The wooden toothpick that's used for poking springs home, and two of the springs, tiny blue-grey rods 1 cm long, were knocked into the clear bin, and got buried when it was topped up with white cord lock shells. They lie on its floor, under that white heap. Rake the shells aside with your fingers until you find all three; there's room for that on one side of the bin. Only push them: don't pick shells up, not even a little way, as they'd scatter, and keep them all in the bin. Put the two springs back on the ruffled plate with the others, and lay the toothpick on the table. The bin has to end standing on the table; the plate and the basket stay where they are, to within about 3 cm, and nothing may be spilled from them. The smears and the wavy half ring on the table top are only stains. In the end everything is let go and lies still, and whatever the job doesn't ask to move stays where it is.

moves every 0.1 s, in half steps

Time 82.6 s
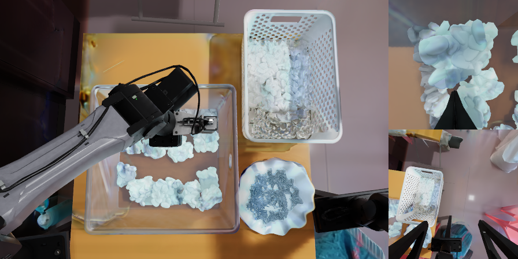C582 R600585291494588547599500514092 L489658268521598498497498400000

L502454468507500491500
L500456468509500491500
L499464472509500493500
L497446477509500493500
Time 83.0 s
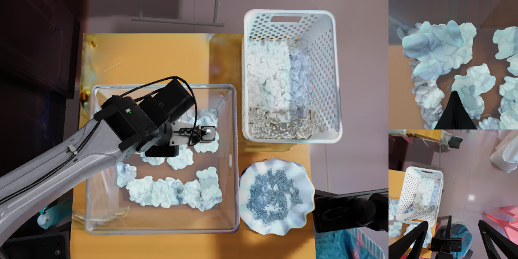C582 R600585291494588547599500514092 L488655263521598498497499400000

L498426486507500495500
L486418498507500495500
L475420509504502497500
L470436513
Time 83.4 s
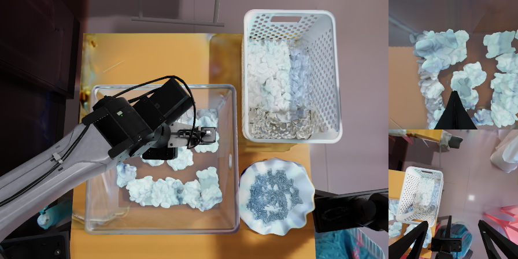C582 R600585291494588547599500514092 L488648263522598499497500400000

L471452511502502498500
L471464511500504498500
L475466509500504498500
L479466510500506498500
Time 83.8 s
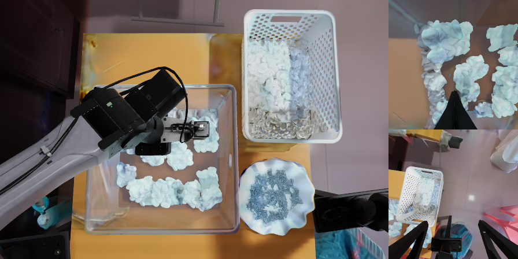C582 R600585291494588547599500514092 L484647264520598498499498400000

L485468506500506496500
L490470503500506496500
L492474499500506496500
L494474497501506494500
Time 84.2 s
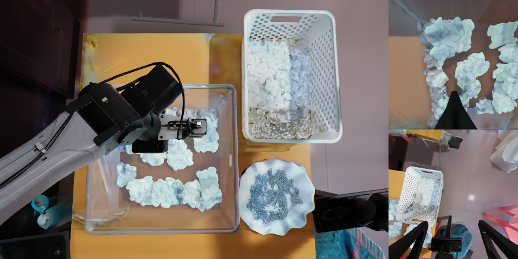C582 R600585291494588547599500514092 L483646265520598498498498400000

L496476500503506494500
L496476500503504494500
L496476498501504494500
L498478498
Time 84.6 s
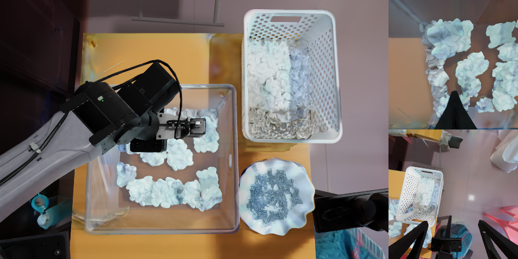C582 R600585291494588547599500514092 L482644266521598498497499400000

L498486496
L498496496
L498502496
L498506498
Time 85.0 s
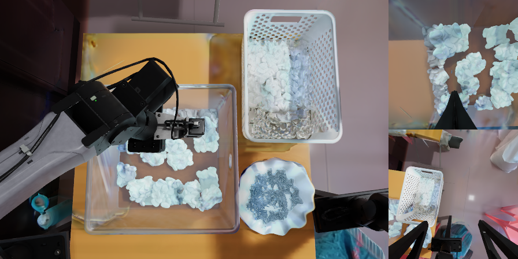C582 R600585291494588547599500514092 L482642265523597498496499400000

L498504498
L498504498
L498504498
L498504498
L498504498
L498504498
L498504498
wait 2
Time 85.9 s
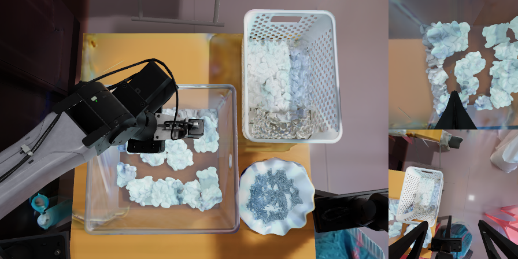C582 R600585291494588547599500514092 L482643265522598497496498400000

hold
hold
L523510507506482503514
L545522513509466505512
L558534521511454507509
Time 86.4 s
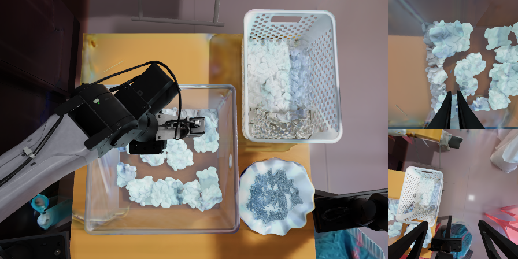C582 R600585291494588547599500514092 L483643264520598499504499400012

L572546525515452508500
L551572526511462509500
L525588523509472509500
L513572524507482507500
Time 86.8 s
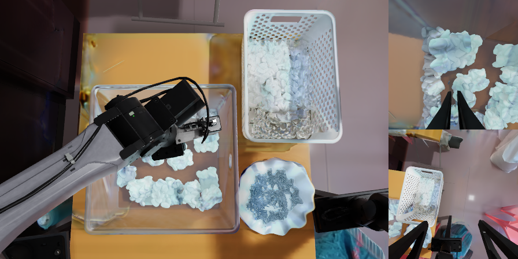C582 R600585291494588547599500514092 L489650264516599503518501402012

L510570521507488505500
L512572522508492503500
L508556519510494499500
L504536517513496495500
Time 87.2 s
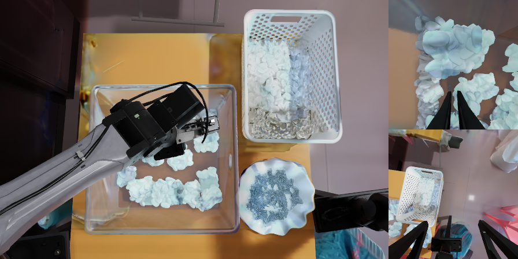C582 R600585291494588547599500514092 L488656264515599505520502402012

L498520514513496495500
L497506512511496495500
L502488514513496493500
L507482523515498492500
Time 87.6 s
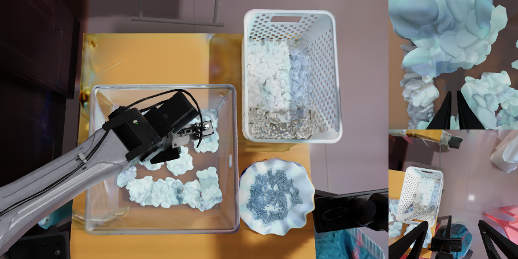C582 R600585291494588547599500514092 L485659262514599504521501402012

L505486527513498492500
L502492531513498493500
L502494531511498493500
L504496533509500495500
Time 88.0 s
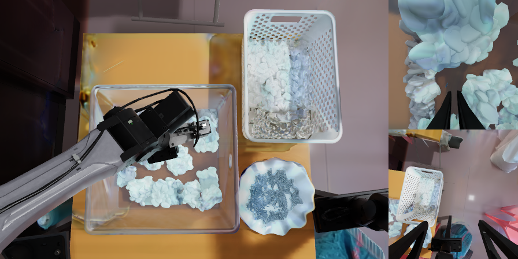C582 R600585291494588547599500514092 L484659263514599505522502402012

L508496531505500495500
L513496528505502495500
L515494524505502495500
L518496520505502495500
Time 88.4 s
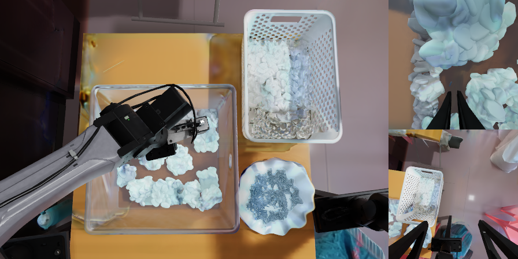C582 R600585291494588547599500514092 L483658265515599505522502402012

L518498520505502495500
L518498520505502495500
L514500516
L507508509
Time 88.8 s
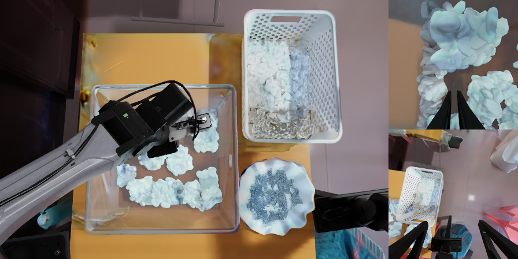C582 R600585291494588547599500514092 L485656266517598507521503402012

L503514504
L502514504
L503510504
L503502504
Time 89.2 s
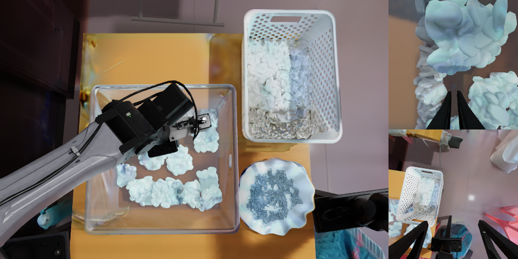C582 R600585291494588547599500514092 L485658266516598506521503402012

L504498502
L504498502
hold
hold
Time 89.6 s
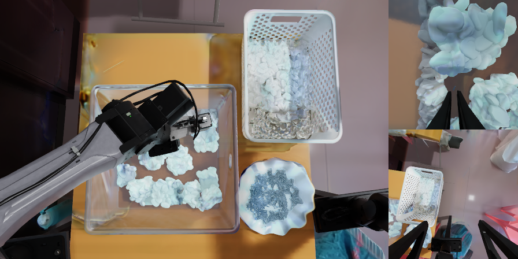C582 R600585291494588547599500514092 L485658267517598507521503402012

hold
L500506500
L502512500
L502514502502500500500
L500520500
L496522498
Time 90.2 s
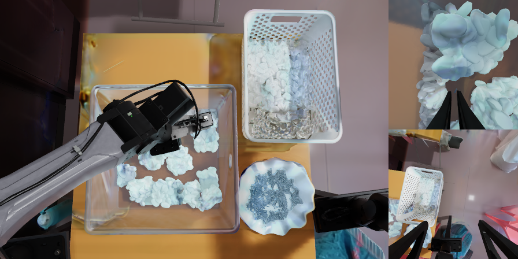C582 R600585291494588547599500514092 L487658268519598508521504402012

L495522495
L491522493
L487522488495500505500
L485520488495500507500
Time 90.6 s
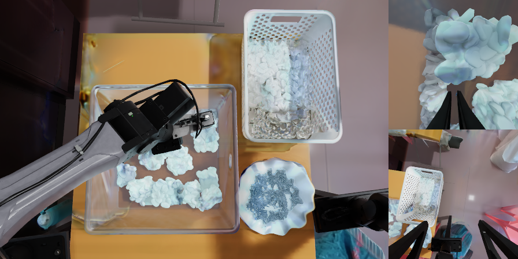C582 R600585291494588547599500514092 L487659269520598509521505402012

L485520488495500507500
L485516488495500505500
L487514490497500506500
L491508493
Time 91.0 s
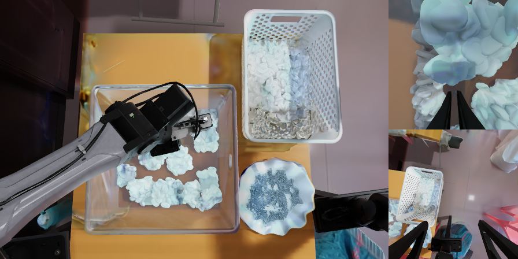C582 R600585291494588547599500514092 L486661267518598507521503402012

L496502500
hold
hold
L498500500500500502488
L498500500500500502488
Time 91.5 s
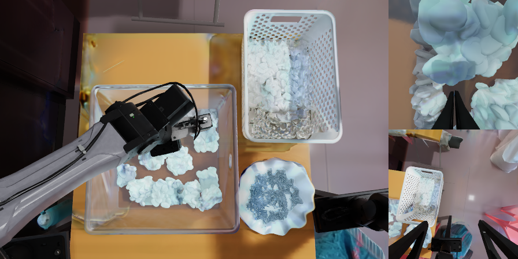C582 R600585291494588547599500514092 L486661267518598507521503402003

L498500500
hold
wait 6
L502482496494500497500
L505464495490502497500
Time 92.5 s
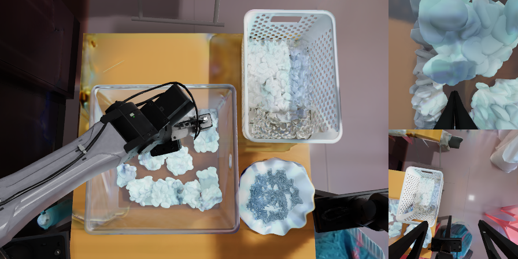C582 R600585291494588547599500514092 L486661267517598506521503402001

L507418491493502495500
L510374487497502492500
L509368475497500488500
L506366464498500486500
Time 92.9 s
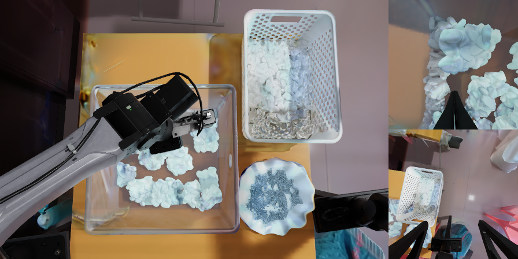C582 R600585291494588547599500514092 L487651267517598505521502402001

L516346454499500476500
L528326449502500468500
L530356453501500472500
L543354447502498468500
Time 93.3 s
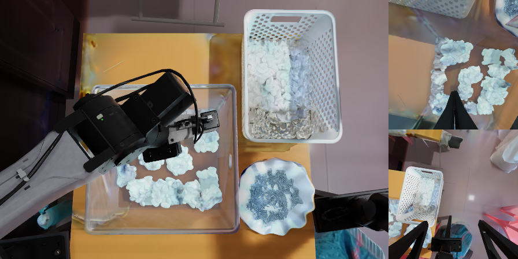C582 R600585291494588547599500514092 L489634263525597507519502402001

L550356440502498466500
L563372431500496466500
L573382428502496464500
L577398431502496466500
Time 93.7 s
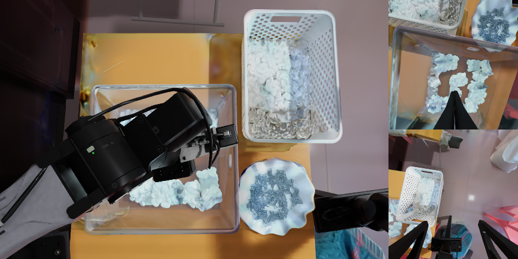C582 R600585291494588547599500514092 L498624255533594508519502402001

L556418450499494472500
L562428457502494470500
L572438458504494470500
L588442452504494468500
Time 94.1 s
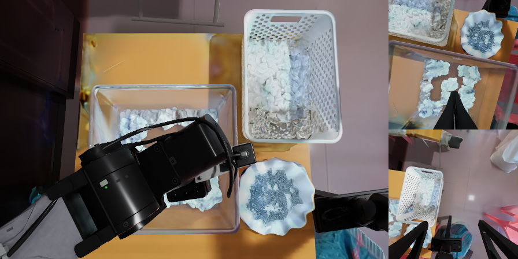C582 R600585291494588547599500514092 L505621247537592507519500402001

L583444462506496468500
L588452468506494468500
L590464475506492470500
L600468470506492470500
